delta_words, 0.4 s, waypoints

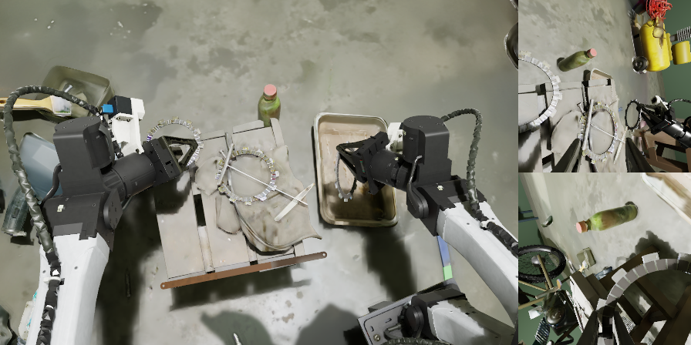R 169 744 261, -57 65 50, 35 75 -57, 15. L -121 648 231, 58 58 57, 69 -72 4, 41. Camera 1094, 1 96 28, 100 -1 0

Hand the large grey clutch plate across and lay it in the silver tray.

R right 24 down 63 away 22 tipnear 9 cw 9 tipright 12 close 15 L left 39 down 25 away 18 tipnear 8 ccw 2 tipleft 17 open 1
